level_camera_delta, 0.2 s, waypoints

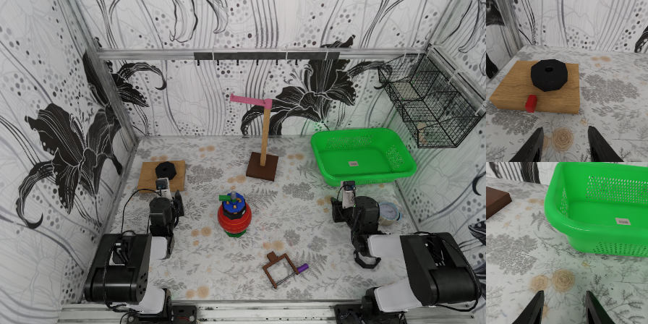R 346 843 507, -7 47 88, 99 -4 10, 43. L -261 817 515, -10 35 93, 99 -1 11, 43. Camera 919, 0 78 63, 100 0 0

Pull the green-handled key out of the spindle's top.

R457482486499481502489 L520493484493519502487
